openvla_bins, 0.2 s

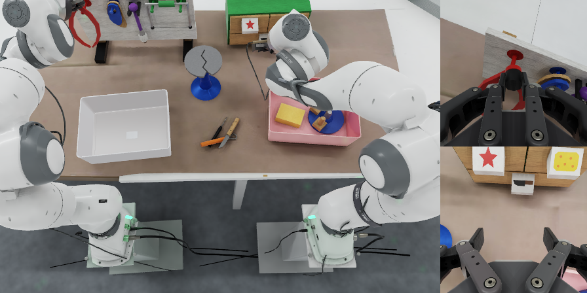R 181 -351 1131, -3 -16 99, 99 -10 2, 83. L -484 -468 1062, 0 -43 90, 93 -34 -17, 24. Camera 1110, -1 -38 -92

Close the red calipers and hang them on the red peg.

132 117 147 129 129 131 254 128 128 128 128 128 128 0
